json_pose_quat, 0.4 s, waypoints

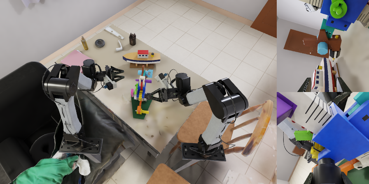R 246 -34 114, -10 98 -16, 62 -6 -78, 36. L 376 126 128, 21 -98 -7, -31 0 -95, 37. Camera -189 0 857, 53 3 -85, 5 -100 -1
{"right": {"position": [0.246, -0.034, 0.114], "rotation": [0.623, -0.708, -0.282, -0.176], "gripper": 0.036}, "left": {"position": [0.376, 0.126, 0.128], "rotation": [0.034, 0.189, -0.707, 0.681], "gripper": 0.037}}

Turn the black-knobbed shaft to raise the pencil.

{"right": {"position": [0.245, -0.035, 0.113], "rotation": [0.626, -0.711, -0.274, -0.165], "gripper": 0.051}, "left": {"position": [0.376, 0.126, 0.127], "rotation": [0.032, 0.186, -0.708, 0.681], "gripper": 0.038}}
